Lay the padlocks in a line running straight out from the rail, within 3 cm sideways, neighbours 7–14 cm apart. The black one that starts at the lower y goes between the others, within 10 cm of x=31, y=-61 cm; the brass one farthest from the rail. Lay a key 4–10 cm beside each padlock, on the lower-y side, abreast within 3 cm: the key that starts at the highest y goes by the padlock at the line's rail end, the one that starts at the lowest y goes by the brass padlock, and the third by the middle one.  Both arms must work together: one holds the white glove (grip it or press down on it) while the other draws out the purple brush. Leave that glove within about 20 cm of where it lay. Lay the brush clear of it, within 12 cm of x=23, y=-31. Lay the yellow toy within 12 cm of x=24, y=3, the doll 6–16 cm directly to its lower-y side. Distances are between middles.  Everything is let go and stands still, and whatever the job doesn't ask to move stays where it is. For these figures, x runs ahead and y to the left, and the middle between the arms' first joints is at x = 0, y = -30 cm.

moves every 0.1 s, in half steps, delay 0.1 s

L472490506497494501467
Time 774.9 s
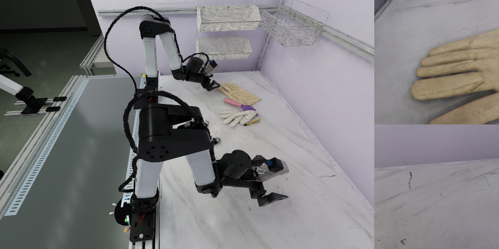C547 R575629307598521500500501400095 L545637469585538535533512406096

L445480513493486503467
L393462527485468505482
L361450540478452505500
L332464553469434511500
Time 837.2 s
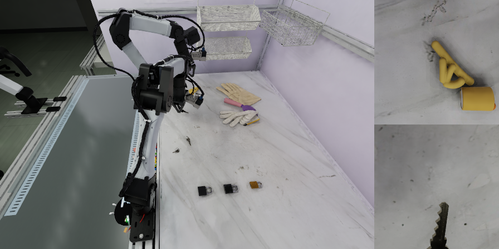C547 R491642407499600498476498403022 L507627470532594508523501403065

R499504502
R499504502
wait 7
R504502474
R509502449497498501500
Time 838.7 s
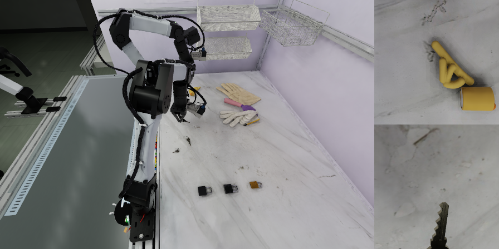C547 R493644388497600493478493403022 L507627470532594508523501403065

R534488363511480497500
R531496361508476498500
R530500358506474499500
R529500355506472499500
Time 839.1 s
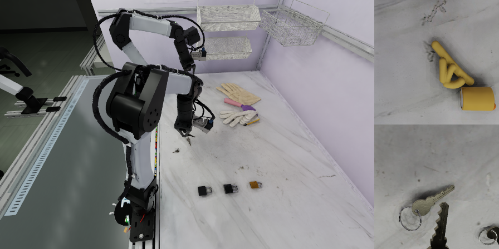C547 R498640363498600497483497402022 L507627470532594508523501403065

R528500354503472499500
R524500350503470499500
R522502348500468500500
R520504345499466502500
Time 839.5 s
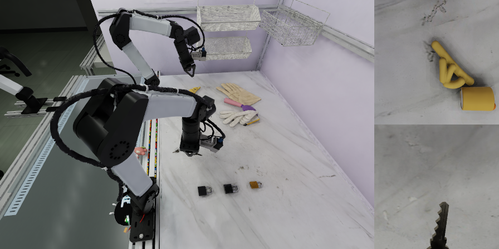C547 R504639338499600500489500401022 L507627470532594508523501403065

R516504343497464505500
R512506342496462507500
R506518343496462507500
R503530348497460508500
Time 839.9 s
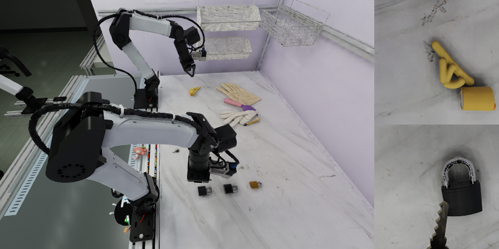C547 R510638311501600500494500400022 L507627470532594508523501403065

R499556388499462509500
R501578427501464506500
R502578471501468503500
R505566489502478501500
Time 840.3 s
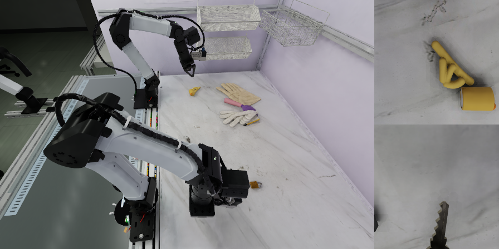C547 R509646292497600499503499400022 L507627470532594508523501403065

R511538497502488497500
R509524501502494497500
R502516501
R493514503
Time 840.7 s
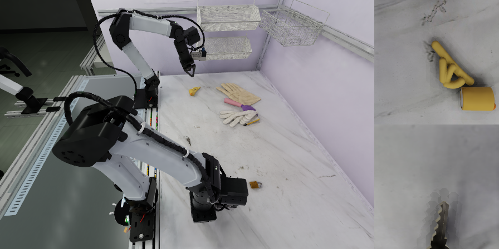C547 R511651291499600499510499401022 L507627470532594508523501403065

R491514504
R488514504501498506500
R489512503501500506517
R493508503502500504517
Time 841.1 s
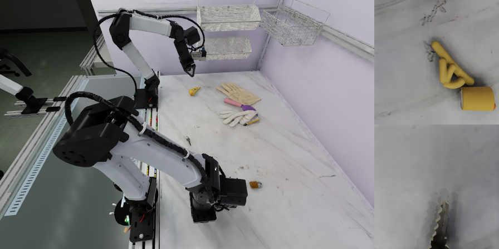C547 R511652291499600499511499401025 L507627470532594508523501403065

R499504502502500501511
hold
hold
hold
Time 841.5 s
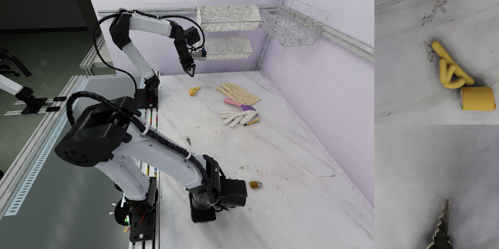C547 R511652292498600500511500401039 L507627470532594508523501403065

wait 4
R499470502
R498442503
R496420545500476500500
R495410587499454497500
R481434620499428502500
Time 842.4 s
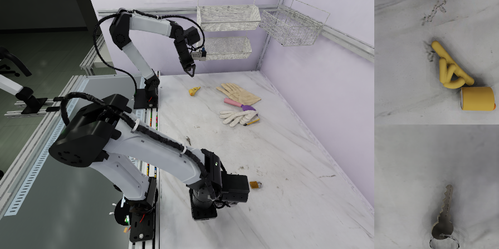C547 R511646295499600500517500401039 L507627470532594508523501403065

R471458626499420506500
R471476614497418505500
R480482608498416503500
R488484606498412499500
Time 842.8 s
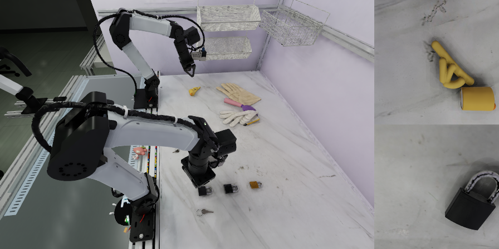C547 R508640315498600499559501419039 L507627470532594508523501403065

R492486606499410497500
R494486607501406498500
R499486608502406497500
R499486615503404495500
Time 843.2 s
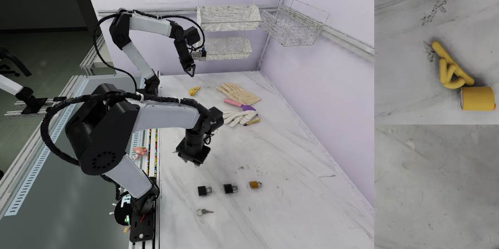C547 R505640332496600497590502456039 L507627470532594508523501403065

R496486620503402495500
R494486633505400496500
R492486641505402496500
R492486625503420495500
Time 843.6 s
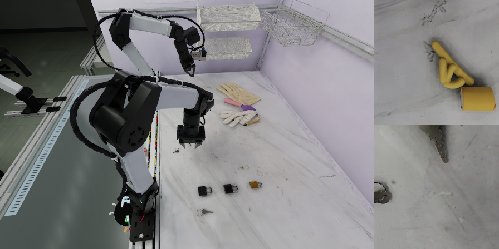C547 R504640352497600497600503505039 L507627470532594508523501403065

R491486601502438497500
R493488552499464497500
R496488521498480499500
R496490502497490498500
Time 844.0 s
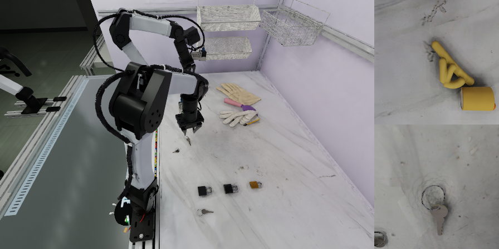C547 R503640367499600499594502534039 L507627470532594508523501403065

R497490501497494498500
R496490502
R498490503
R498490503
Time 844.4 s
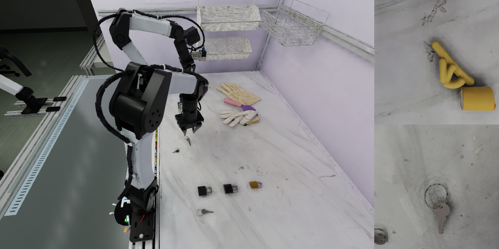C547 R503639367498600498593502536039 L507627470532594508523501403065

R499494502
hold
hold
hold
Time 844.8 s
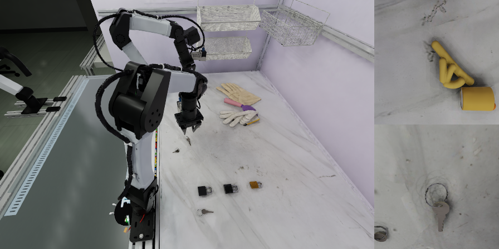C547 R502638368499600497593502537039 L507627470532594508523501403065

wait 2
R492522509502492501500
R483544515502486501500
R483570515500484500500
R487586509500486500500
R496572507503492499500
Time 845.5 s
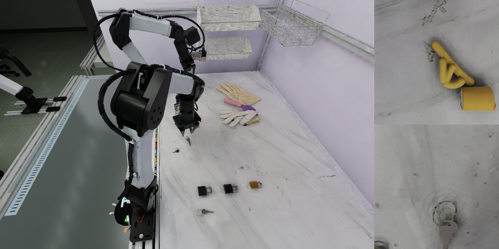C547 R500644369499600496590503543039 L507627470532594508523501403065

R504552509506496499500
R506530513508498498500
R505522510507500497500
R503520502
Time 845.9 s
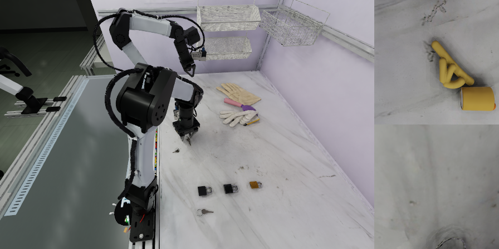C547 R500651370499600496589502545039 L507627470532594508523501403065

R501520498
R499518497
R499514494
R499512494
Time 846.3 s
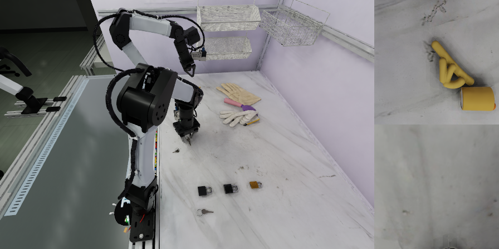C547 R500653370500600497589501545039 L507627470532594508523501403065

R499510494
R499510494
R499508497
R499506497
